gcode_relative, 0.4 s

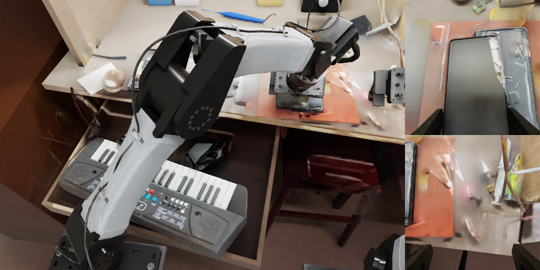R 375 -315 91, 51 0 -86, 0 -100 0, 91. L 446 -116 39, 58 1 -82, -1 -100 -2, 73. Camera -85 -5 560, 57 14 -81, 14 -99 -8

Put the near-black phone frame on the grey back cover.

T1 G91 G1 X0.0 Y0.0 Z0.0 A0.0 B0.0 C0.0 S91.9
T2 G91 G1 X0.3 Y-0.8 Z0.7 A0.2 B0.1 C-0.1 S62.5
